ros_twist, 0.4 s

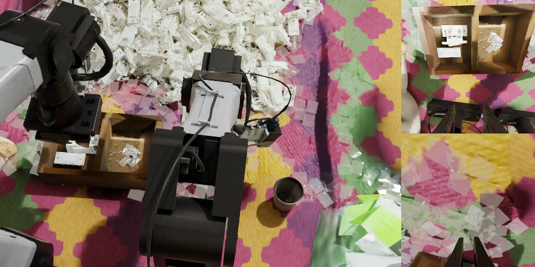R 295 -87 45, 6 1 -100, -87 -48 -6, 14. L 209 119 163, -2 0 -100, 20 -98 0, 34. Camera -86 -175 870, 45 13 -88, 28 -96 0

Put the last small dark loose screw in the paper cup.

right_twist: {linear: {x: -0.001, y: 0.000, z: -0.004}, angular: {x: 0.00, y: 0.01, z: 0.00}}
right_gripper: {position: 0.014}
left_twist: {linear: {x: 0.000, y: 0.000, z: 0.000}, angular: {x: 0.00, y: 0.00, z: 0.00}}
left_gripper: {position: 0.035}
